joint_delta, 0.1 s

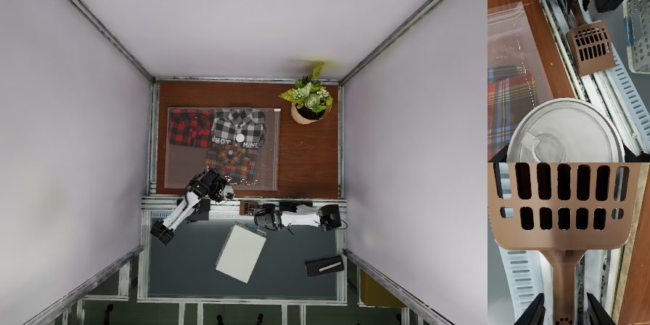R joints 99 67 31 -47 3 9, -19 -123 28, 4 14 -99, 100 -1 3, 38. L joints -38 63 43 -58 36 69, 91 107 119, -23 -57 -79, -93 36 1, 76. Camera 187 14 1387, 5 0 -100, 2 -100 0

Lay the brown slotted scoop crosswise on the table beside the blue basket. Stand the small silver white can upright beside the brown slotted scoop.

R510512464584490500462 L427462457505539520459
